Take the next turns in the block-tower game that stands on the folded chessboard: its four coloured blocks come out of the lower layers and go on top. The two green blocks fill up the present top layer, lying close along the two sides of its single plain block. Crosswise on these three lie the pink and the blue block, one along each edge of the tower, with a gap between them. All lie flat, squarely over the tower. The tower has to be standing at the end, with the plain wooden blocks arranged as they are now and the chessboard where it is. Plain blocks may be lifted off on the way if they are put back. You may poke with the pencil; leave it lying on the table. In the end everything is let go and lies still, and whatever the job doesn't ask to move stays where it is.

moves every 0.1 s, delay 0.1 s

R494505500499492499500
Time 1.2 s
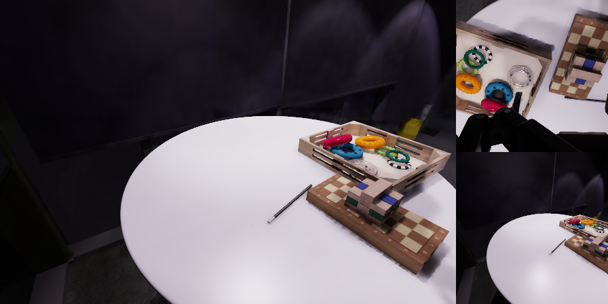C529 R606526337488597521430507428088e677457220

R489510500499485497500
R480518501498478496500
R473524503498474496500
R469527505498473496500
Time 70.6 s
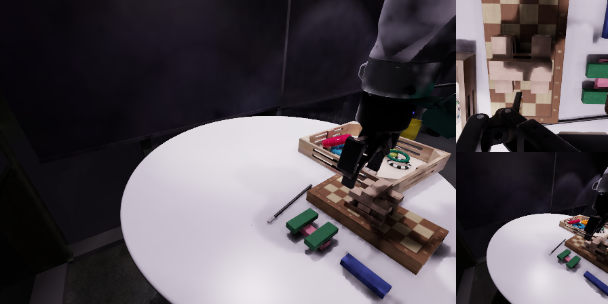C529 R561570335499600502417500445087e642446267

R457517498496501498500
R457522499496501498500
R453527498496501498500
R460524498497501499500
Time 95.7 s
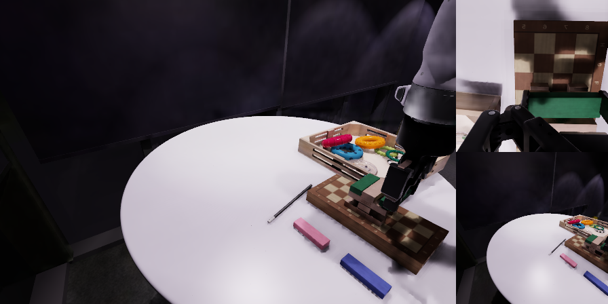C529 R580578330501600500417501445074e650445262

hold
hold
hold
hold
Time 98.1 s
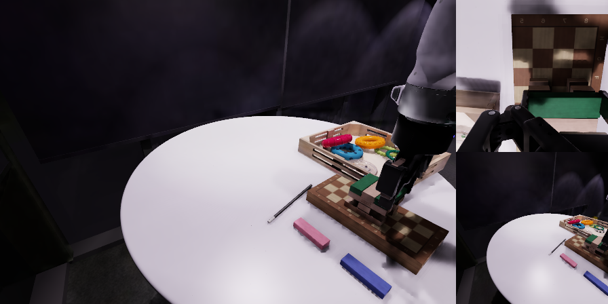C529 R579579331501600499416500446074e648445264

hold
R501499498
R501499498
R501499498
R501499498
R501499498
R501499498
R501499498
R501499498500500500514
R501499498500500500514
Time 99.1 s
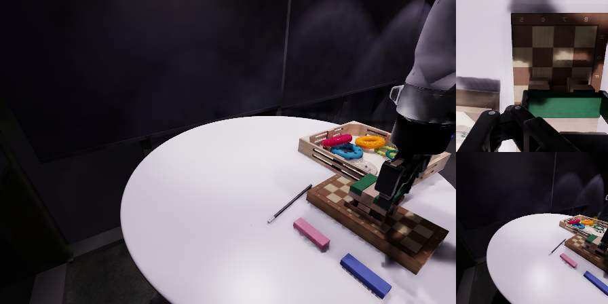C529 R579579332501600499416500446074e648445264

R501499498500500500514
R501499498500500500506
R501499498
R501500498
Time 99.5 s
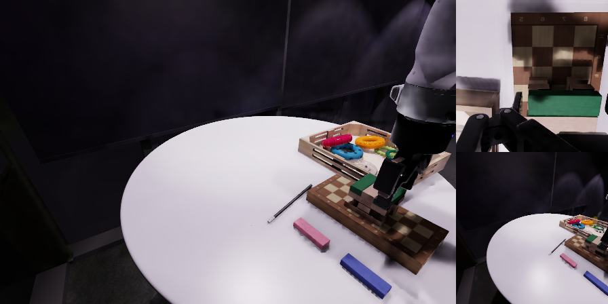C529 R579579332501600499416500446088e648445264

R501500498
hold
hold
hold
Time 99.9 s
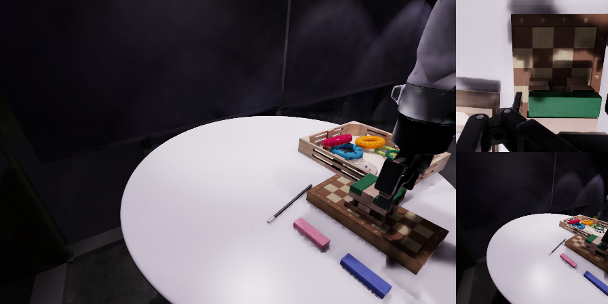C529 R579579331501600499416500446088e649445263

hold
R500490500
R500480500
R487474499500494500500
R472470499501488500500
R463472499500484500500
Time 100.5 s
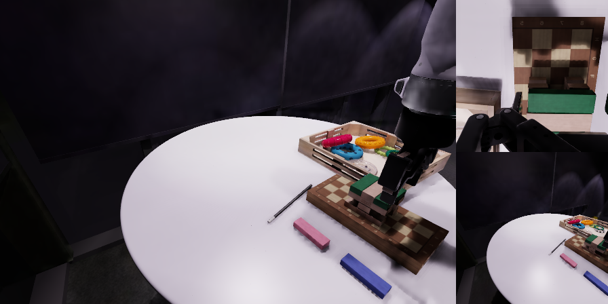C529 R578574330501600499416500445088e650445261

R455482500500481500500
R451491501499480499500
R450500502499479499500
R448511503498479499500
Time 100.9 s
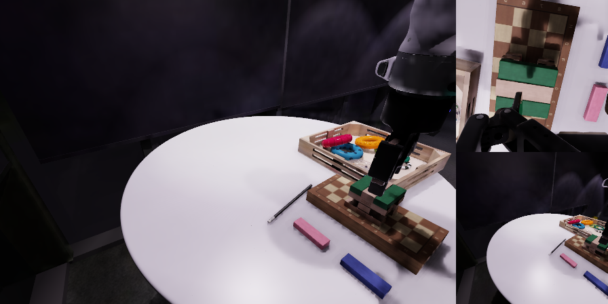C529 R567567328500600501427501432088e649445261

R448520504498479498500
R449525505498479498500
R451534506498479499500
R454540508499479499500
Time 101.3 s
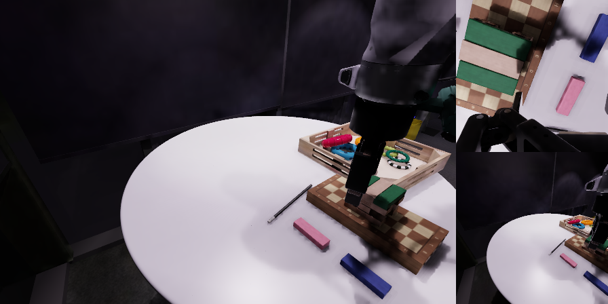C529 R554570326501600500441501419088e640447266

R457544509499479500500
R465546510500480501500
R472543510500482501500
R478539510501485501500
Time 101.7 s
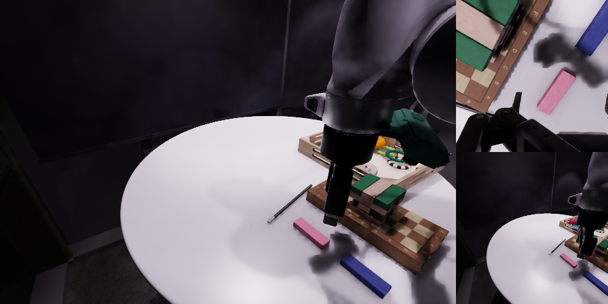C529 R545580326501600499457500410088e630450273

R482533510501487501500
R484527510501489501500
R486523511502490501500
R488519511502491501500
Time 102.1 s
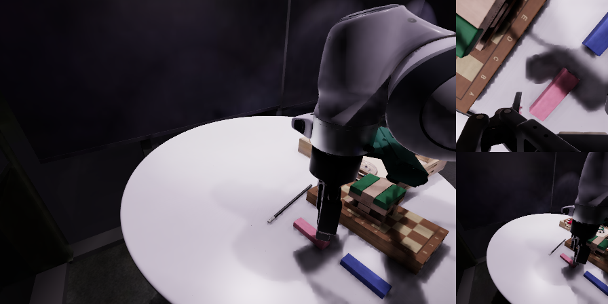C529 R542588325501600498466499406088e624453277

R489518511502489501500
R490518510502486501500
R491518510502484501500
R492518510502483501500
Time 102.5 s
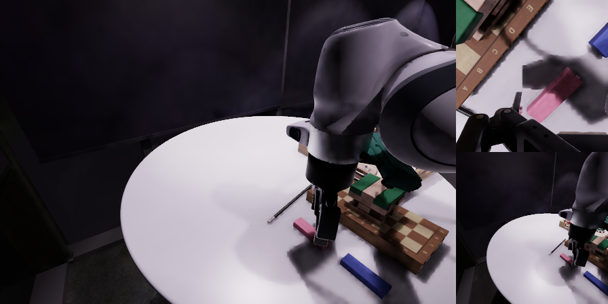C529 R541591326501600498474499403088e622454278

R493516511501477501500
R493513511501471501500
R493510512501466501500
R493509512501464501500
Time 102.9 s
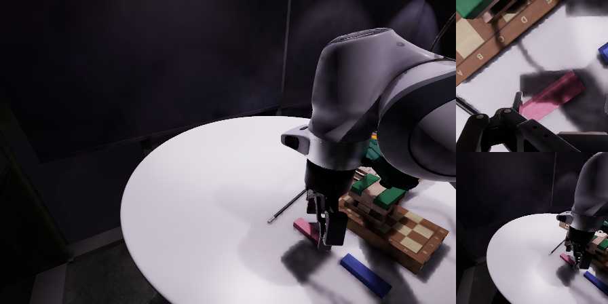C529 R541593325502600498495499400088e621455279

R493508511501463501500
R493508511501463501500
R493509510501463502500
R493509510501463502500
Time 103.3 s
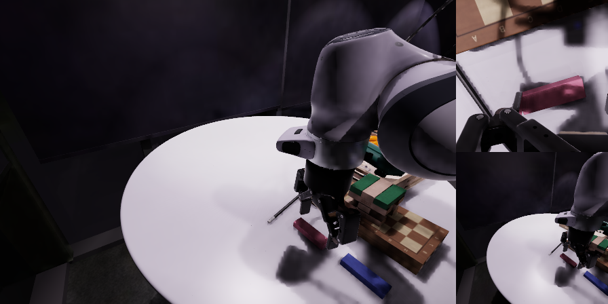C529 R541593325502600499529498404088e622455280

R493509510501473502500
R493509510501483502500
R493509510501491502500
R493508510501494501500
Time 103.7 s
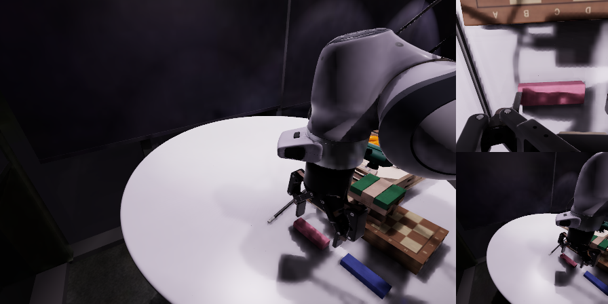C529 R541593326502600499550498414088e622455281

R493508510501496501500
R492508510501496501500
R493508508501497502500
R495507506
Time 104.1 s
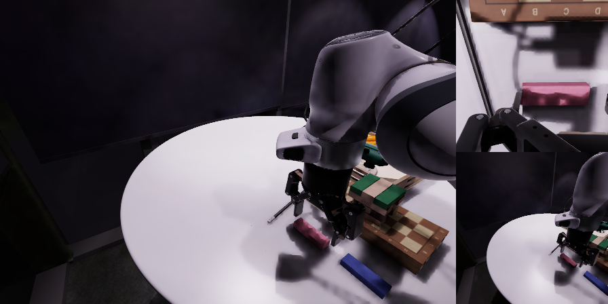C529 R540594327502600500553499415088e622456282

R497504503
hold
R499498500
R500497499
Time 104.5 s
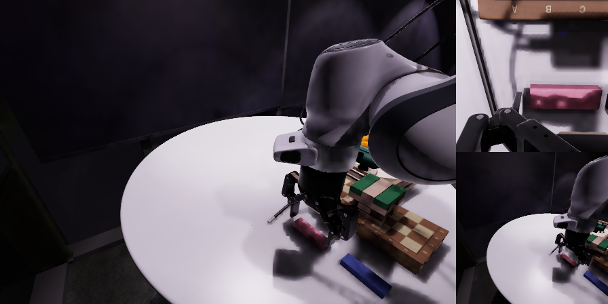C529 R539596328501600500554500416088e620457284

R501498499
R502498499
R502498499
R502498499
R502498499
R502498499
R503498499
R503502498
R504507497
R504508497
R503509498
R502507499
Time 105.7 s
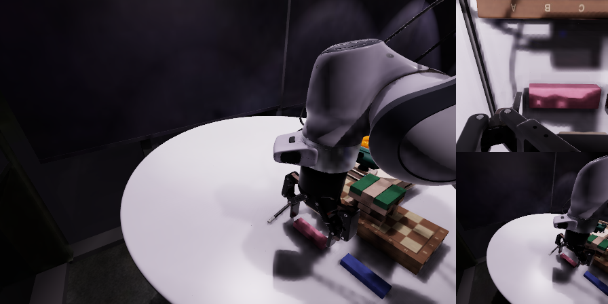C529 R539596328501600500555500416088e620457284

R501506499
R500506500
R500506500
R500506500
R500505500
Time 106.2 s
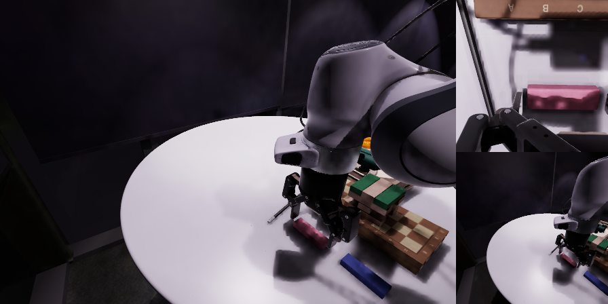C529 R540597327501600500555500416088e620457284

R500504500
R500503501
hold
hold
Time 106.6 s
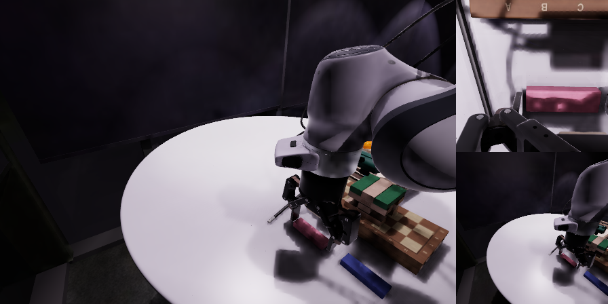C529 R540598327500600500555500416088e620458284

R500499501500500499461
R500499500500500499461
R499499500500499499464
R499499499500500499474
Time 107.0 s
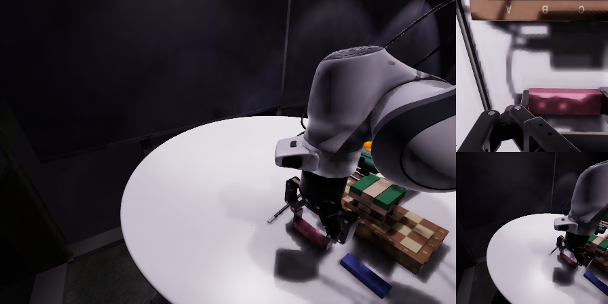C529 R540598328500600500554500416074e620458284

R499499499500500499475
R499499499500500500475
hold
hold
hold
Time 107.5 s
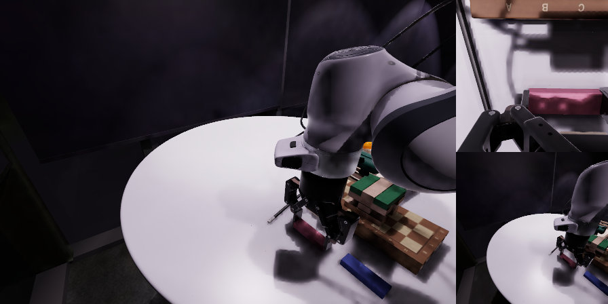C529 R540598327501600500555500416074e620458284

hold
R501489500
R502479500
R505459501
R508442501
R516431502
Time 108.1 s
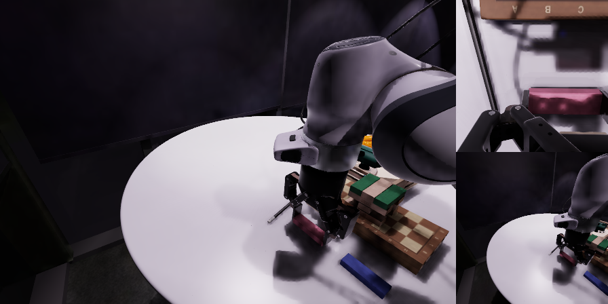C529 R539593329501600501554501416074e622456282

R523427502
R534432504
R543438506
R550454507498498500490
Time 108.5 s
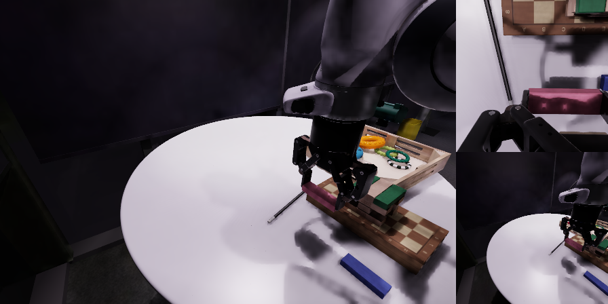C529 R544573332501600502553501415074e631450274

R553466507498498500490
R550477505498498500490
R550486504498497501490
R551492504498497501490
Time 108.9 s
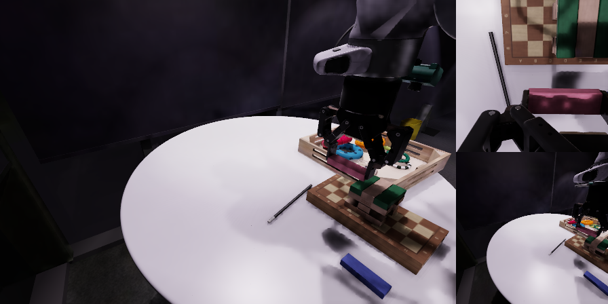C529 R556562336502600502553501415074e641447267

R549495504498498501490
R550502505
R549507505498498501490
R546510504499498502490
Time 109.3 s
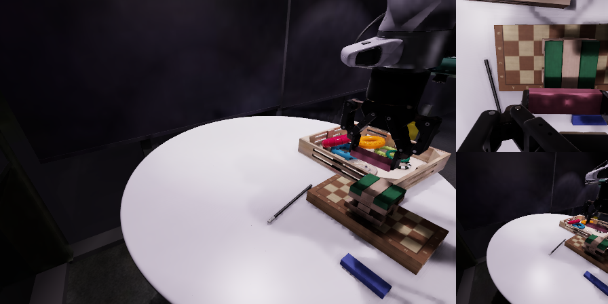C529 R570561340503600501553500415074e646445263

R532508501499498502490
R518513499500498503490
R507517497501497503490
R502521497501497503490
